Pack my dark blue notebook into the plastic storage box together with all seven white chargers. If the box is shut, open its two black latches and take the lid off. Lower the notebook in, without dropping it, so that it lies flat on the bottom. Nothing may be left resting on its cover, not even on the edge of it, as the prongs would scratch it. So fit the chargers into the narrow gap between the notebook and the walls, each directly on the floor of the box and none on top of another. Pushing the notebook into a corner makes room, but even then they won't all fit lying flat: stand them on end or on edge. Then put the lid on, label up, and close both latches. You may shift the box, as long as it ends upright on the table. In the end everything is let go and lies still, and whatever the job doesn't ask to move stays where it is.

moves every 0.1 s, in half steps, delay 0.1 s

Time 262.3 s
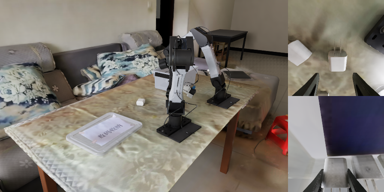C523 R566632597533591474561500580042 L542627519499600500474500403065

R501502498
R505508497497500497490
R508514494
R508514494
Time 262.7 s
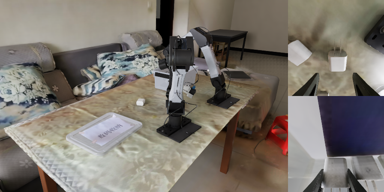C523 R566633597534590474561500580042 L542627519499600500474500403065

R508514494
R511516493
R508514494
R507510495
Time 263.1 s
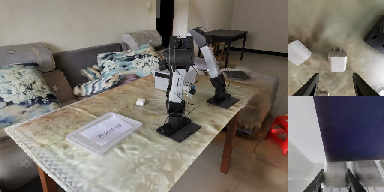C523 R566634597534591474561500580042 L542627519499600500474500403065

R505508497
R501506498498500499490
R501506498
R501506498
R500506500
R499504502
R499504502
R499504502
R499504502
R499504502
R499504502
R499504502
hold
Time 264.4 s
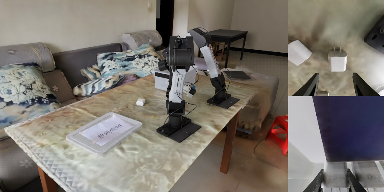C523 R566635597534590474561500580042 L542627519499600500474500403065

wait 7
R497502500
R495500503500498503490
R489498507
R487496510
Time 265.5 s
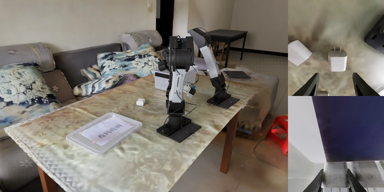C523 R565634597535590473561500580042 L542627519499600500474500403065

R485496511
R482494511
R489496507502498504490
R496496502
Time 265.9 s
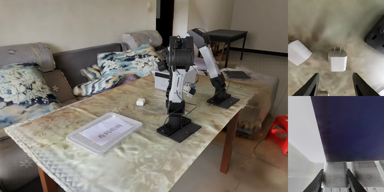C523 R565634598536589472561500580042 L542627519499600500474500403065

R499496502
R503496497
R508498494
R508496494
R508500494
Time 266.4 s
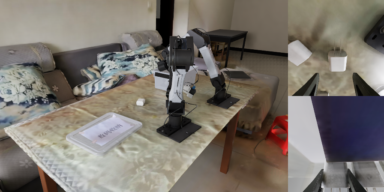C523 R565634598536589473561500580042 L542627519499600500474500403065

R508502494
R508502494
R510502495
R507502495
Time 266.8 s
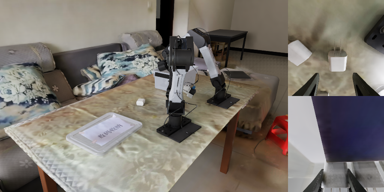C523 R565634598535590473561500580042 L542627519499600500474500403065

R505504497
R505504497
R505504497
R504504495
R504504495
R505504497
R505504497
R505504497
R505504497
R505504497
R504504495
R504502495
R505504497
R505504497
R505502497 L503498505497494500500
R507502495 L505496512496488499500
R508502494 L512486532497472500507
R508500494 L520472554503460500507
R508500494502500501514 L528464569507450501500
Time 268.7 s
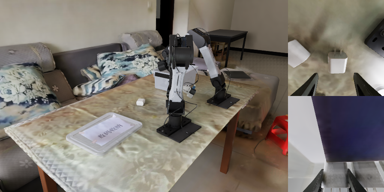C523 R565634598535590473561500580042 L543627522499600496483496402071

R508502494502500501510 L529464567507444501500
R510498495502500501505 L532468564506440500500
R511492493 L532470564506438500500
R503482497500500503500 L535474561504442501500
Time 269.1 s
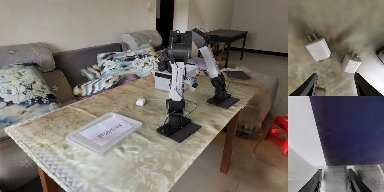C523 R565636598534590474561500579051 L548624531499600497509497400071

R496472502 L534476558504444501500
R493460505 L526494541503456500500
R487448510503498505500 L515508526503468500500
R485440511506498508500 L508520512503480500500
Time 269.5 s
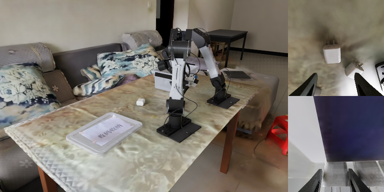C523 R564633598535590473561500579051 L552623537498600495531496405071

R487430512508498512500 L506528508503490500500
R487414518513500519500 L504528498
R486396522518500526500 L503524497
R487402518518498526500 L504514501
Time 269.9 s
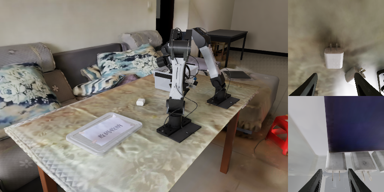C523 R562625600532591475561500579051 L552627537499600496535497406071

R490400521519498527500 L503508503
R496406517517496523500 L503506503
R496408517517496523500 L503504503
R498426514516496519500 L504504501
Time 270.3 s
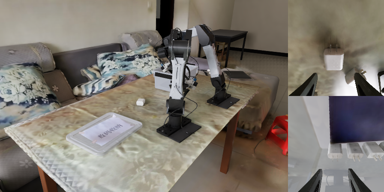C523 R560614603523595481561501579051 L552628537499600496535497406071

R501432511514496517500 L504504501
R505436510512496513500 L504504501
R505434510514496515500 L503504503
R505436510514496515500 L503504503
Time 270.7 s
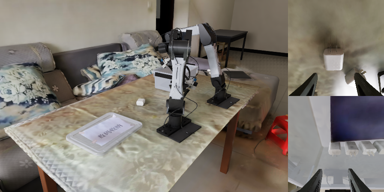C523 R559610604519597483561501579051 L552628537499600496535497406071

R506440508514496515500
R508448506512496513500
R509452505511496512500
R509454505511496509500
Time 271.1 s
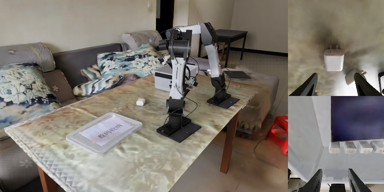C523 R558607605516598485561502579051 L552628538499600496535497406071

R512458502509498508500 L502496504
R513464500508496506500 L503490508504500498500
R515468497506496505500 L504486514507500498500
R514468499508498506500 L502486513507500498500
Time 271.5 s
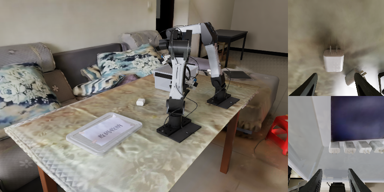C523 R559606605516598485561502579051 L552629537499600496535497407071

R514468499508498506500 L502486513506500500500
R514468499508498506500 L502486513506500500500
R513468498508498506500 L502486513507500498500
R513468498508496506500 L502486513507500498500
R513472498506498505500 L502486513506500500500
R513478498 L502486513506500500500
R513480498 L502486513507500498500
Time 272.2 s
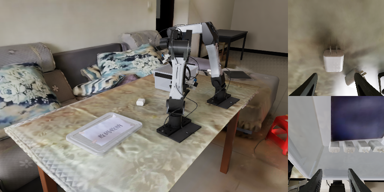C523 R559605605515598487561501579051 L552629537499600496535497407071

R513480498 L502486513507500498500
R513480498 L502486513506500500500
R513480498 L502486513506500500500
R513480498 L502486513507500498500
R510484498 L502486513507500498500
R507492498 L502486513506500500500
R504500498 L502486513506500500500
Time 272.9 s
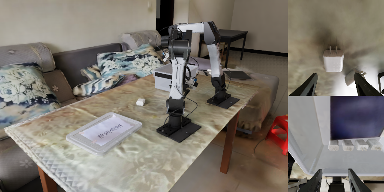C523 R560602605513599489561501580051 L553629537499600496535497407071

R503502497 L502486513507500498500
R503502497 L501486514507500498500
R503502497 L501486514506500500500
L501486514506500500500
L501486514507500498500
L501486514507500498500
L501486514506500500500
L501486514507500498500
L501486514507500498500
L501486514506500500500
L502486513506500500500
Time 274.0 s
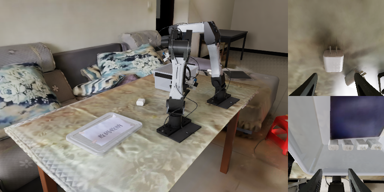C523 R560602605514598489561501580051 L553629538499600496536497407071

L501486514507500498500
L501484517507500498500
L503482518508500499500
L503482518508500499500
L501482517508500499500
L501484514507500498500
L500486513506500500500
L501486514506500500500
L501486514507500498500
L501486514507500498500
L501486514506500500500
L500486513506500500500
L501486514507500498500
L501486514507500498500
L501486514506500500500
L500486513506500500500
L501486514507500498500
L501486514507500498500
L501486514506500500500
L501486514506500500500
L501486514507500498500
L501488514507500498500
L502488513506500500500
L501488511
L501488511
L501488511
L501488511
L501488511
L501488511
L501488511
L501490508
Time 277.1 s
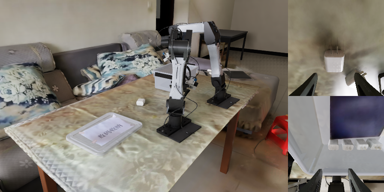C523 R560602605514598489561501580051 L553628538499600497536498407071

L500492506
L500494503
L500494503
L499496502
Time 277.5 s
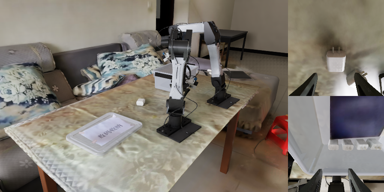C523 R560602605514598489561501580051 L553628539499600498536499407071

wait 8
L502504501
L502510501
L504522501500502500500
L504536501
L504536493
L500544479490502502500
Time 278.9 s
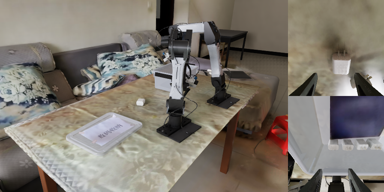C523 R560602605514598489561501580051 L554628542500600504535503406071

L498550477487502502500
L497548476487500502500
L497548476487500502500
L497544476489500501500
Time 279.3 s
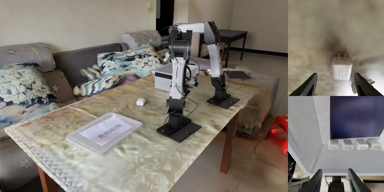C523 R560602605514598489561501580051 L554631542500600504535504406071

L497546476487500502500
L497544476487500502500
L497542476487500502500
L497540476489500501500
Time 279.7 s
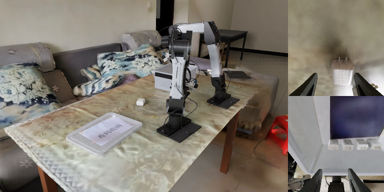C523 R560602605514598489561501580051 L554634543500600504535503406071

L497536476489500501500
L495532475487500502500
L495530475487500502500
L497530476489500501500
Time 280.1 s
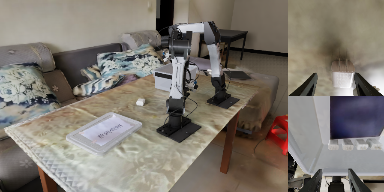C523 R560602605514598489561501580051 L554635542500600504535503406071

L497528476489500501500
L497528476489500501500
L497528476490500502500
L497528476490502502500
L497528476489500501500
L497528476489500501500
L495526478490500502500
L495526478490500502500
L495528478490500502500
L495526478490500502500
L497526476489500501500
L497526476489500501500
L497526476490500502500
L497526476490500502500
L497526476489500501500
L495526478489500501500
L497526479490500502500
L496534471486502501500
L495542466482502503500
L494546461482502503500
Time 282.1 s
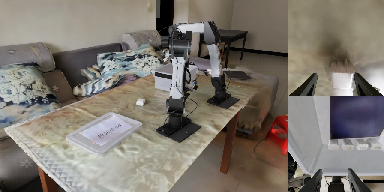C523 R560602605514598489561501580051 L554635542500600502535502406071

L494542464485502503500
L495532469486502501500
L498528475487502502500
L499516486493500502500
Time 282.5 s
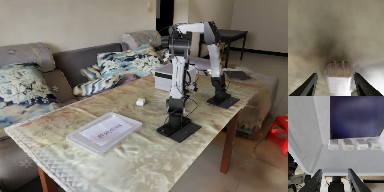C523 R560602605514598489561501580051 L554637540499600500535500406071

L500504494497500500500
L500504494
L500506494
L500506494
L500506494
L500506494
L500506494
L500506494
L500504494
L500504494
L500504494
L500504494
L500504494
L500504494
L501504496497500500491
L501504496498500499491
L500504497498500499482
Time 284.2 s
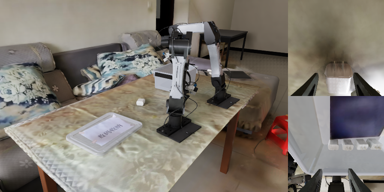C523 R560602605514598489561501580051 L554637540499600500535500406063

L501504496497500500482
L500504494497500500482
L500504497498500499482
L500504497498500499482
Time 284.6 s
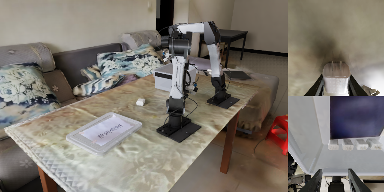C523 R560602605514598489561501580051 L554637540499600500535500406042

L500504494497500500482
L500504494497500500491
L501504496498500499491
L500504497498500499491
